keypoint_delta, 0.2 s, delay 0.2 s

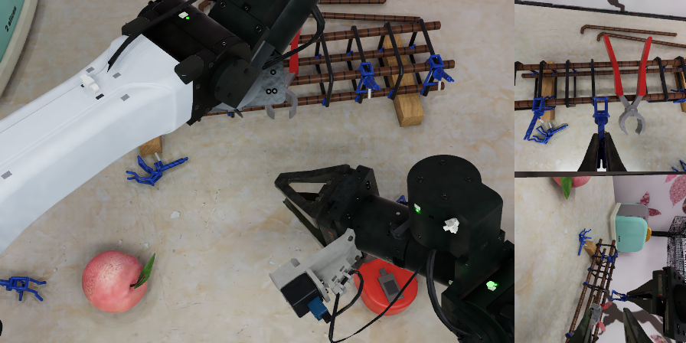R 34 556 266, -79 34 51, -29 -94 17, 31. L -28 538 409, -2 80 60, 100 -4 8, 7. Camera 710, -1 88 47, 100 1 0

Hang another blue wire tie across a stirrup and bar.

R500502499499497500502506499 L501506506478497503492495502
